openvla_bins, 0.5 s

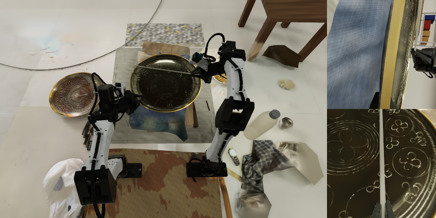R 138 -167 870, -78 8 62, 22 -90 38, 4. L -96 -51 836, 74 -31 60, 33 -61 -72, 6. Camera 1016, 1 -46 -89

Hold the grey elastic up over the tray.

128 128 128 129 129 128 1 129 128 128 129 128 128 0
